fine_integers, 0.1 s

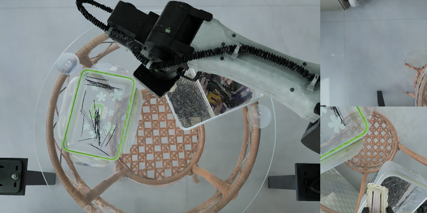R 198 2 123, 1 9 -100, 78 -62 -5, 16. L 274 444 314, 46 -1 -89, 0 -100 1, 94. Camera -8 -6 854, 20 1 -98, 2 -100 -1
19781,235,12349,-27595,-13370,-683,1582,27410,44423,31422,30431,7,7500,9400

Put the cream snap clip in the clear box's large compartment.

20213,-4313,16492,-28416,-11117,-953,830,27408,44417,31432,30427,5,7504,9400
